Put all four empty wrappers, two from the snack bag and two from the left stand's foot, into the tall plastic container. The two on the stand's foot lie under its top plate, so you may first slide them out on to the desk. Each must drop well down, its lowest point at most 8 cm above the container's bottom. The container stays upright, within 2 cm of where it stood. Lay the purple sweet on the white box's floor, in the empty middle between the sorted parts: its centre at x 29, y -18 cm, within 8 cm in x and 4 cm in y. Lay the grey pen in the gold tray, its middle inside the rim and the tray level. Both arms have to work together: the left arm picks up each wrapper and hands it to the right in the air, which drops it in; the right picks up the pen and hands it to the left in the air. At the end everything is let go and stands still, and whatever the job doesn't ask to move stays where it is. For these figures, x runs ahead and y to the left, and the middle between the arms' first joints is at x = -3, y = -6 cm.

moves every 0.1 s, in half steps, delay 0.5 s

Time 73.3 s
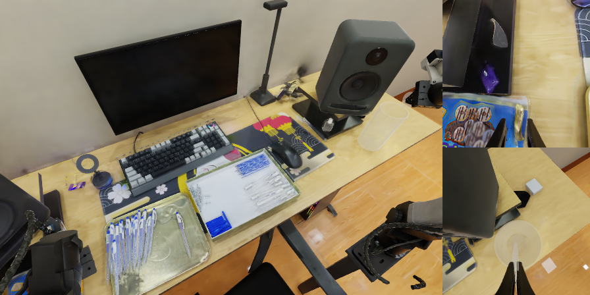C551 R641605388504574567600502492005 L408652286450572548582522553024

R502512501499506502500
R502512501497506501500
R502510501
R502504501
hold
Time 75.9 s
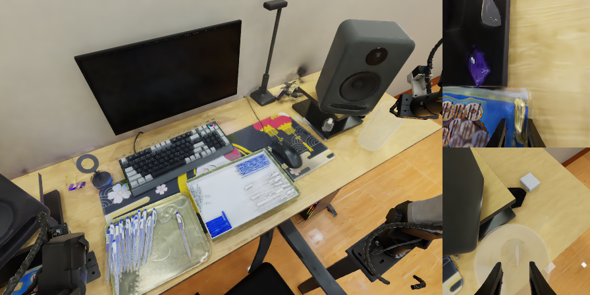C551 R643619392508574567599501487032 L408659283451576542582524552024

R499482493
R499466486 L502502496
R497448480 L502502496499500502491
R498432478 L502502496499500502491
R499436481 L502502496500500500495
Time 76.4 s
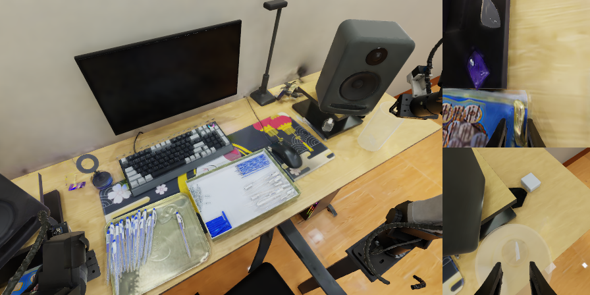C551 R642619392507574567599501488032 L408660284451577542582524552024

R500456484 L502502496
R499478486 L502502496
R499486488 L502502496
R499484493
R501480494 L502502496
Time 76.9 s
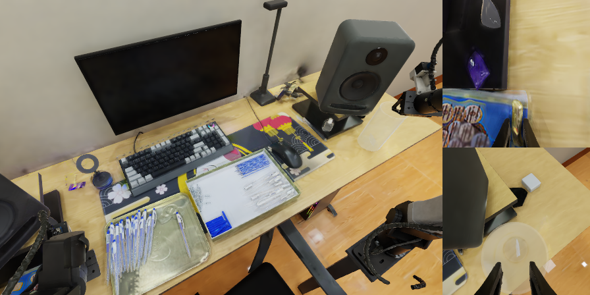C551 R642613390507574567599501489032 L407659284451577542582524552016

R502480496 L502502496
R501482498 L502502496500500500493
R500490500 L501502498498500499493
hold
L501502498
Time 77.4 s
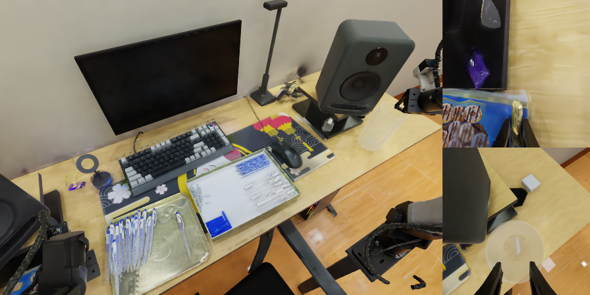C551 R642612389506575566599502489032 L407659284451577542582524552016

L502498505503500499500
L501492512506500501500
L500486516511500501500
L500478518512500502500
L500480518512500502500
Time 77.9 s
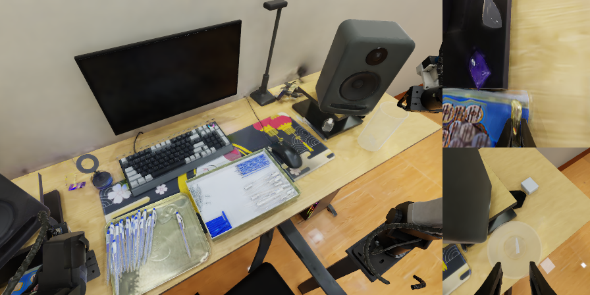C551 R642610388507574567599501489032 L407659284450576542582524552011

L500474516514500503500
L501468514515500501500
L502462513517500502500
L501458514517500502500
L502454517518500505500
L500460518516500504500
L498466517514500503500
L495470518512498504500
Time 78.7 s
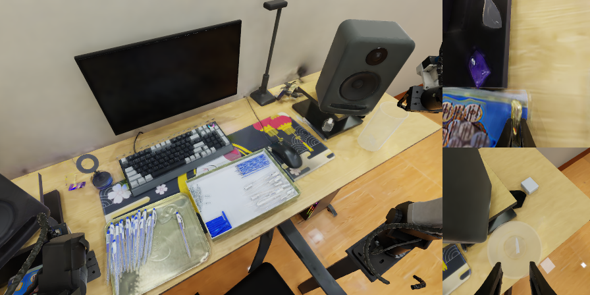C551 R642610388507574567599501489032 L408659284451576543582523553011

L495472518512498504500
L495470518512498504500
L494470520513498505500
L494472520512500504500
L493476517510500503500
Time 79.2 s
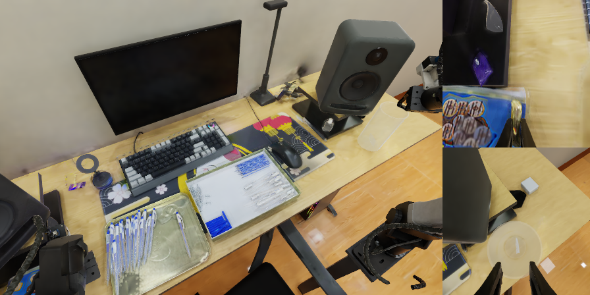C551 R642610388507574567599501489032 L409657283451574545582522553011

L495482513507498504500
L494488511505500503500
L495490509
L496494507
L500496504
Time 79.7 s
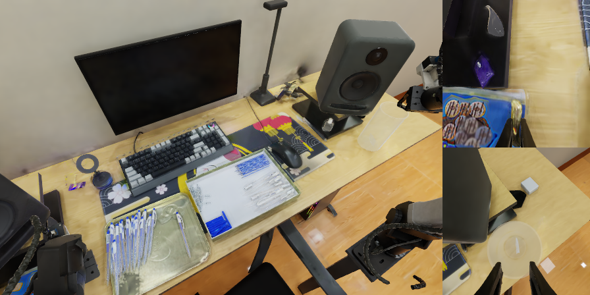C551 R642610388507574567599501489032 L409655284451573548582520553011

hold
hold
hold
R486500479494492511494 L519492510500502500500
R472500458489482521494 L539482521500506500500
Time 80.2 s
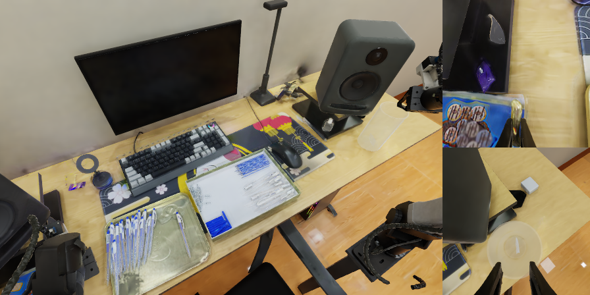C551 R642610388507574567599501489032 L408653286450571549582519554011

R457502441484474530500 L557474528501508498500
R442504431481468535500 L559476525499508497500
R424506430479466534500 L557480517497506496500
R415506434481468535500 L556484514497504496500
R407504441483470532500 L557486512496506495500
R405502445485474528500 L559486513497508496500
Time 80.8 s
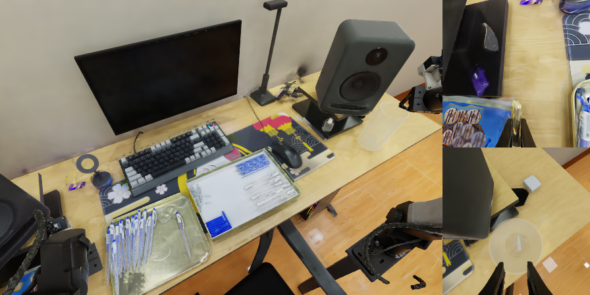C551 R641610385498576565599508494026 L415649291452569554584519550011

R403500448486476526500 L557488512497510496500
R402500450487478525500 L559490513497512496500
R405506449486482526500 L559490513498514495500
R407510448483484527500 L562488515498516495500
R408516447480484528500 L565492514498518495500
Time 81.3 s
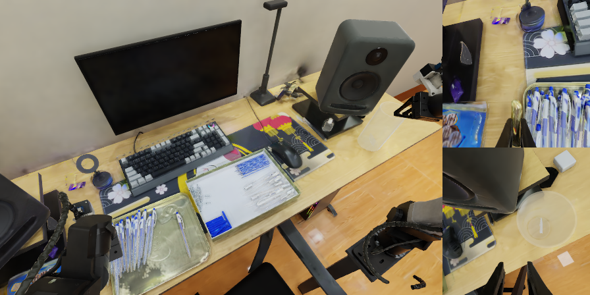C551 R630611377477580556597523506026 L426644297457569559588517544011

R408516447480486528500 L569494514498522492500
R409516445478486529500 L571494515498524492500
R411512446479486527500 L571496515498526492500
R413510447479486527500 L574496519497528494500
R414512445479486527500 L576498520497528494500
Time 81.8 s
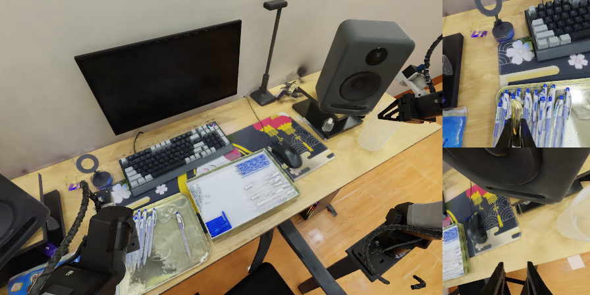C551 R615610373462578549592533519026 L439638302465567566593514535011

R414512445479488527500 L577500521498530495500
R415510446479488527500 L576504518496530495500
R418510450479488527500 L576508518496530495500
R421508453481488526500 L578502523498530495500
R422506456481488526500 L580500524498530495500
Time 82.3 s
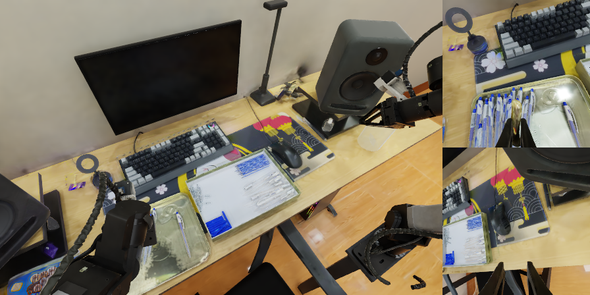C551 R597611366447576537584546527026 L453632308479564574598509520011

R422504456482488525500 L580500524498530495500
R421504458482488525500 L582500525501532494500
R423504457482488525500 L582500525501532494500
R425504458482488525500 L583500524501532494500
R426502461482488525500 L584498525501532494500
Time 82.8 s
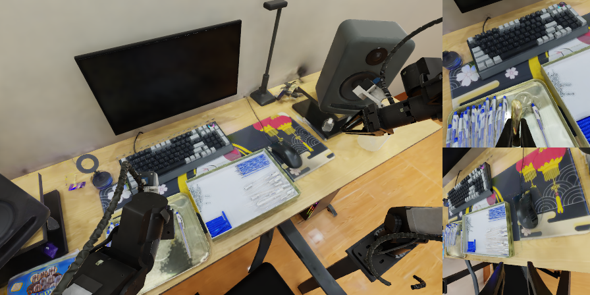C551 R583613360435572526576557531026 L465628311491563577600507506011

R424502460482488525500 L584496525501532494500
R426502461482488525500 L584498525500532496500
R425504462483488523500 L583500524500532496500
R426502465483488523500 L584500522500532496500
R426504465482488522500 L584502522500532496500
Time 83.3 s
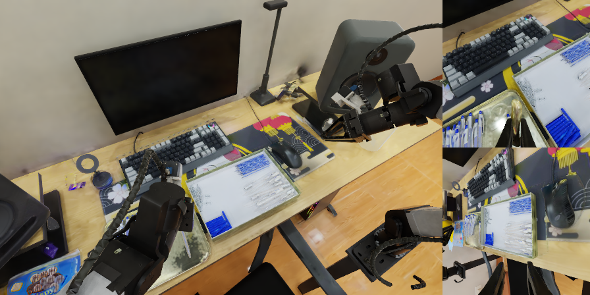C551 R568613354425565514565568534026 L479624317506560580599504489011

R428506466482488522500 L585500523501534494500
R435506470482488520500 L578504519500532496500
R442504473483488518500 L571506515500530496500
R440502473485488519500 L553514508497522496500
R436504468485486519500 L535520503496516498500
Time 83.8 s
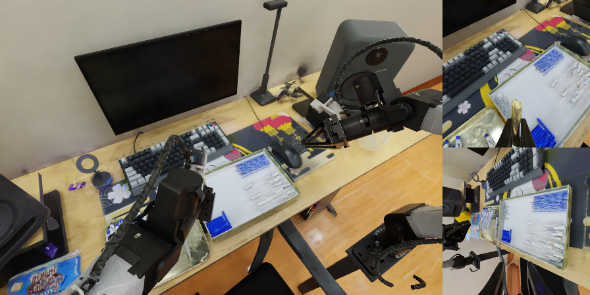C551 R553613348417556502553577535026 L493619322521556580596502473011

R431506463484484521500 L523524499496510500500
R430504465484486521500 L518524500496508500500
R429502467484486521500 L516524500496508500500
R429500467484484521500 L516524500496506500500
R435498470487486520500 L513522500496506498500
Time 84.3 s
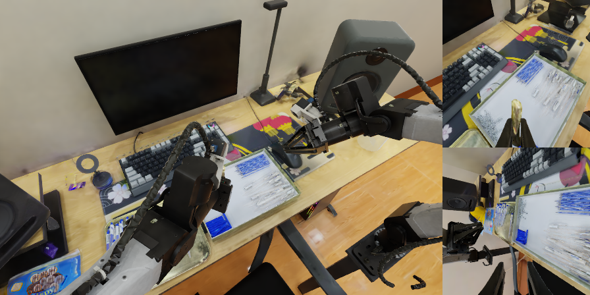C551 R540614343412547491541585534026 L503616325532554578592502462011

R444498473488488518500 L510512498
R455496474491488518500 L504502500
R474496481493492512500
R480500482493494510500
R483502482494494508500
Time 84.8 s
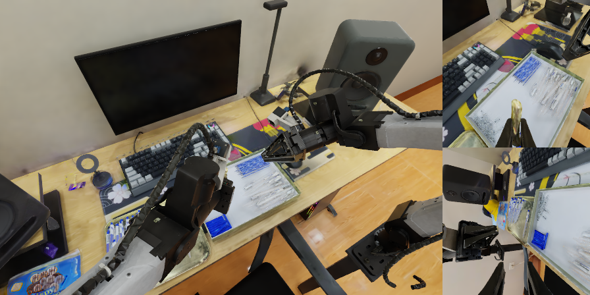C551 R525616338409536479529591530026 L504619325533555576591501459011

R482506479493492505500
R484510480491492504500 L496502498
R485508481493492505500
R484504483494494506500 L498504499
R485504481495494504500 L498504499
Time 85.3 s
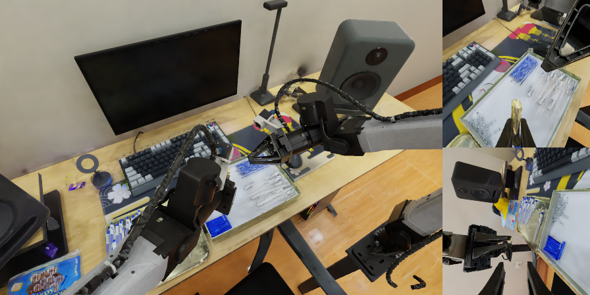C551 R518614336407527475520594529026 L505619325535554576591500458011

R489504483495494504500 L499502497
R495504488495496502500 L499502497
R498504490
R501504489 L496504498
R501504489 L496504498
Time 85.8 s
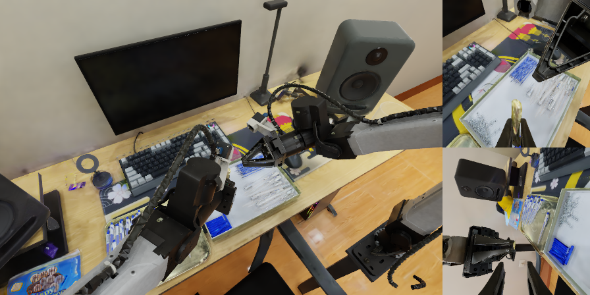C551 R514615334407524471516595527026 L505618325535554576591500458011

R501504489
R503506490
R504508493
R505508496
R504508497
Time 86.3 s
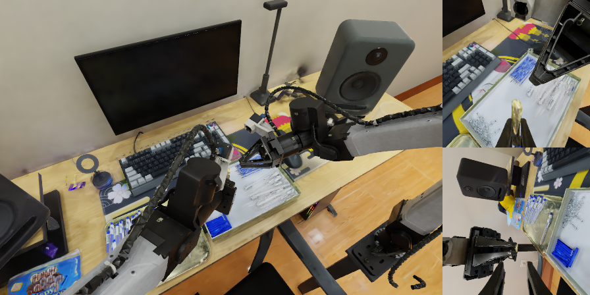C551 R513615334407523471515595526026 L505619325535555576591500458011

R501504498
hold
hold
hold
R487506495
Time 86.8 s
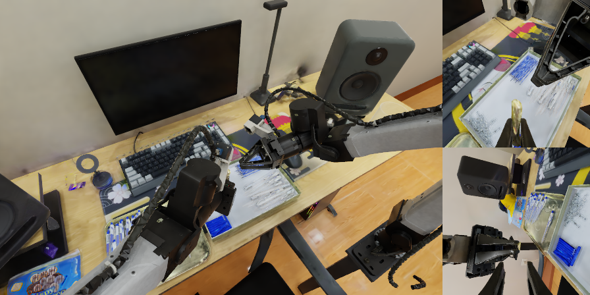C551 R513615332408522469515596525026 L505619325535555576591500458011

R474510489
R475510491
R473504499
R474496506505506503500
R472496506505506503500
R477492508504506505500
R477486513506506506500
R475484514506506506500
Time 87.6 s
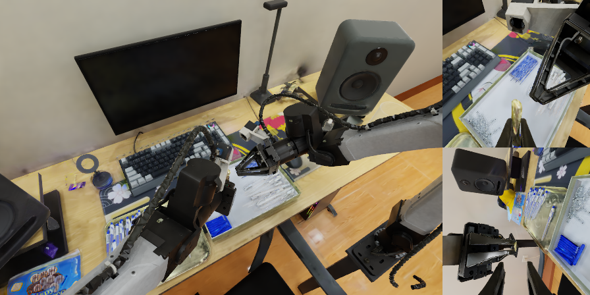C551 R510618329409523466516596524026 L505619325535555576591500458011

R472484510506506506500
R470484509506506506500
R476482512506506506500
R480480512506504506500 L504494502
R483478511506504506500 L506492501
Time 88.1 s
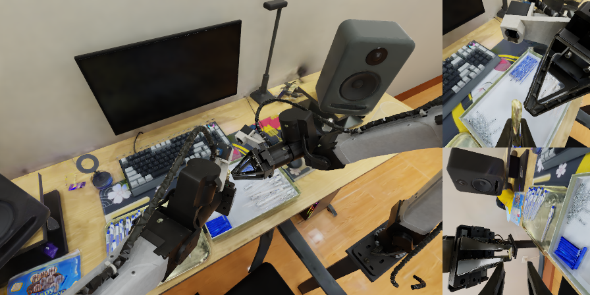C551 R508620328409524466516596523026 L505619325535555576591500458011

R483478511506504506500 L506492501
R485478510506504506500 L506492501
R485478510506504506479 L506492501
R486482509504502505479 L506492501
R493490505503502504491 L509490500
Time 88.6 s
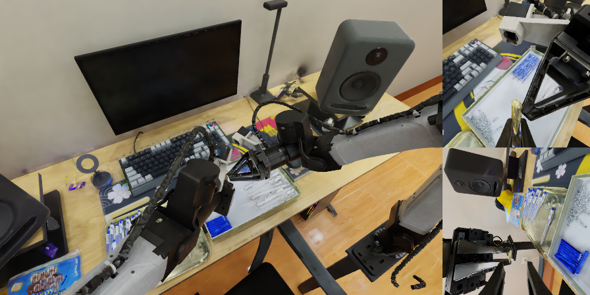C551 R506621327409524467517596523026 L504620325533556576591501459011

R496494503 L509494500
R497494501 L509494500
R497494501 L509494500
R497494501 L509494500
R497494501 L509494500
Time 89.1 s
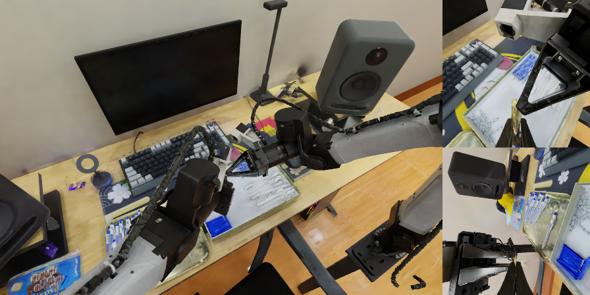C551 R504619329408523469516596525002 L504620325533556576591501460011

R497494501 L507494499
R497494501 L507494499
R499496502 L507496499
R499496502 L507496499
L507496499
L508496498
L508496498
L508496498
L508498498
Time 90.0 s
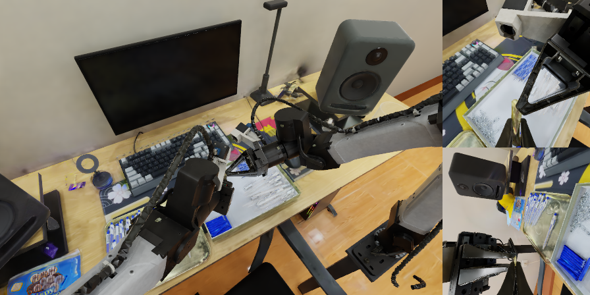C551 R504619329408523469515596525002 L503620326533556576592501460011

L508498498
L507498499
L507498499
L508498498
L505498498
L505500498
L505500498
L505500498
L505500498
L505500498
L505500498
R501500498500500500511 L505500498
R501500498500500500511 L505500498
R497502501499500497507 L496502503
R492506502 L486508504498494504500
R492504502 L486508504498494504500
R495504502 L489508503498496504500
R497504501 L492508502
R497504501 L493508501
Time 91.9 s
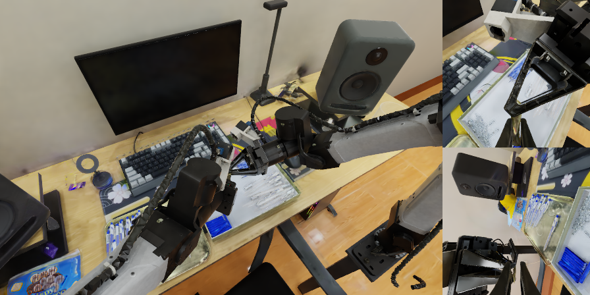C551 R504618329407522469514596526012 L506618325536554576590500457011

R497506501497502496493 L493508501
R498506499497502496493 L493508501
R500508500496502495500 L493508501
R501510498496502495500 L491510500
R501510498496502495500 L491510500
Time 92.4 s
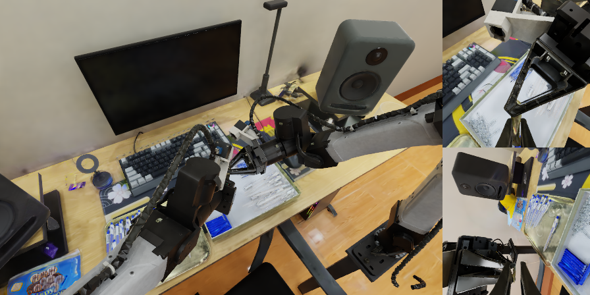C551 R503618330408522468513595527012 L505618325536554576591500458011

R501510498496502495500 L491510500
R501508498496502495500 L491508500
R501508498 L493508501
R501508498 L492508502
R501506498 L492506502
R503506499 L494506503
R503504499 L494504503
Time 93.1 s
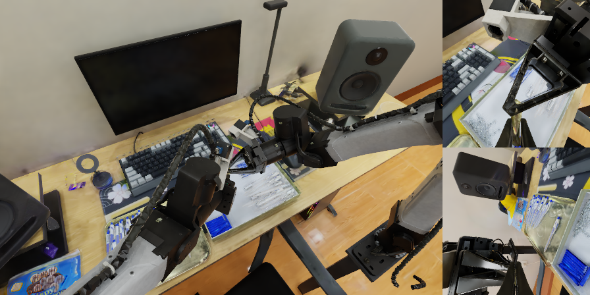C551 R503617330408521468513596527003 L505618325536554576591500458011

R503504499 L494504503
R503504499 L494504503
R503504499 L494504503
R503504499 L495504502
R503504499 L495504502
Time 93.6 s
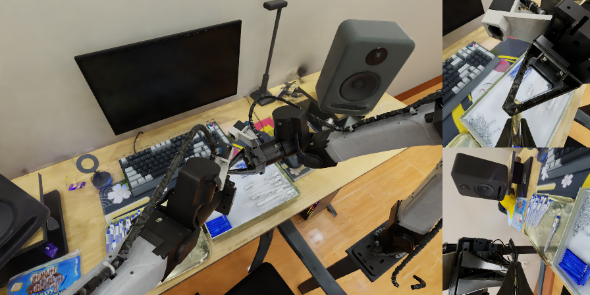C551 R503618329408522469514596525003 L505618325536555576591500458011

R503504499 L495504502
R503504499 L495504502
R503504499 L495504502
R503504499 L495504502
L495504502499498502521
L495504502499498502521
L491504504499496502513
R503500504 L482504508499494502500
R503498504 L485504508499494502500
R503498504 L488504505
L488504505
L488504505
L476494485
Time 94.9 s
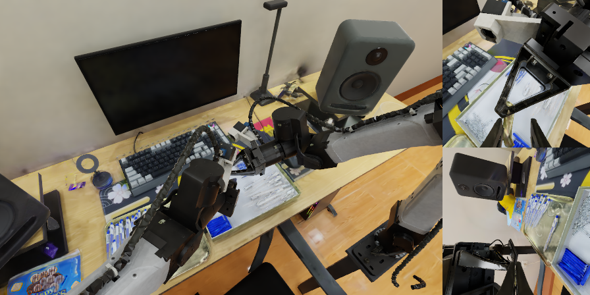C551 R503618329408523469515596525003 L507618324537555575590500456031

L469482465
R528490508 L458478443502498501500
R552480517 L447468429
R575474524504502497500 L444478431512500495500
R584464522509504496500 L441494441518500492500
R579472513512504490500 L448516449521502491500
R575488508512506486500 L456518459524504490500
R579502508510510481500 L479494475523506492500
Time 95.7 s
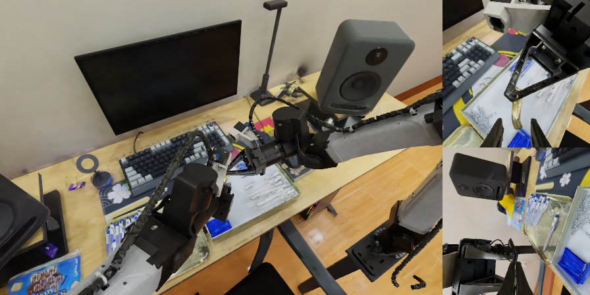C551 R505619331408523469516596524003 L502619319535556575591500458031

R586510512510514476500 L497470489521506491500
R591508517511516474500 L508454498518506492500
R592508519513518475500 L507462495513506493500
R594510519514518474500 L505474491509504496500
R593508518514518474500 L504480488506504497500
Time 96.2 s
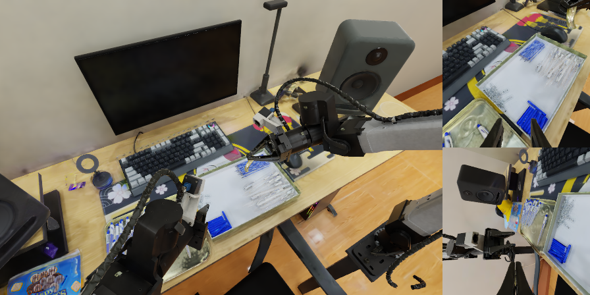C551 R520612337407528478521593529003 L489627309534552578592501460031

R593504518514516474500 L501486489505504498500
R592498519514516474500 L502494492
R591492521516516474500 L503502495
R590490518518516475500 L502506496
R589490516516514474500 L499506497
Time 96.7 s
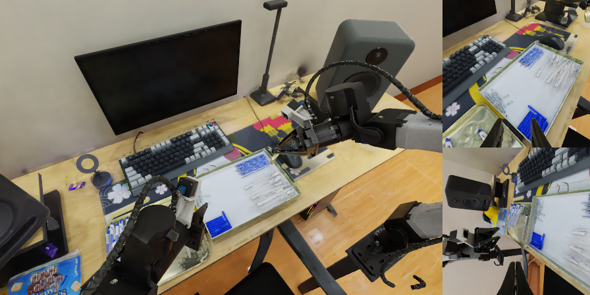C551 R538611342409541493537587532003 L490622310536545582591500459031

R590490514516514474500
R590488514516514474500
R591490512516514474500
R589488511516512474500
R588488513516512474500
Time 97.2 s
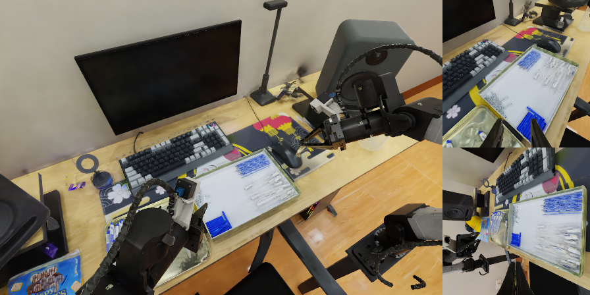C551 R556610349416553510553579532003 L490621309537544582591501458031

R586486512516512474500
R587486510516512474500
R586486509515512476500
R585486511515512476500
R584486513515510476500
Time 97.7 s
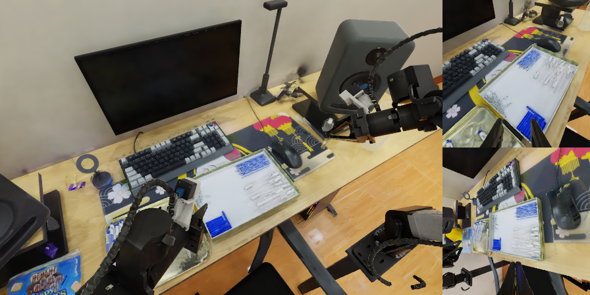C551 R575608355426562527568568529003 L490621309538544582591501458031

R583484515513510475500
R583486515513510475500
R582486516513512475500
R581488518513512475500
R580488524513514475500
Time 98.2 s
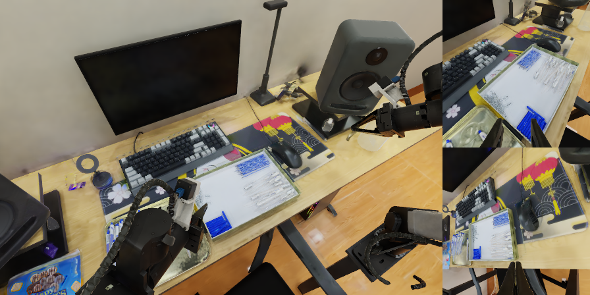C551 R595606361441568543581554524003 L490621309538544582591501458031

R578488532514514474500
R578488541517516473500
R577486552520518470500
R577486559523522469500
R576488565523524469500
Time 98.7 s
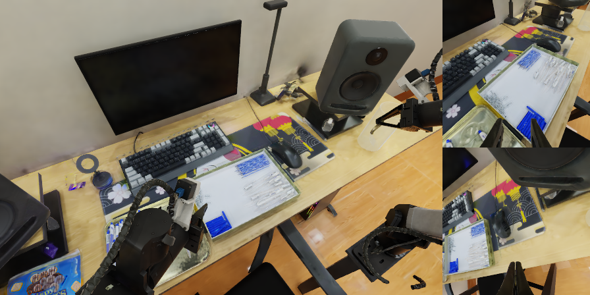C551 R611605365455571554589542518003 L490621309538544582591501458031

R578494571522528471500
R575502572519530474500
R570502569518528475500
R558496558517524477500
R547494552515520481500
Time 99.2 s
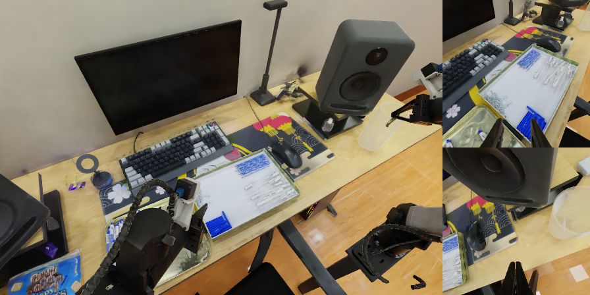C551 R625604374475570567597524510003 L490621309538544582591501458031

R538492543514518482500
R534494538512516486500
R529496531510514490500
R524494527509512491500
R521496525508512493500
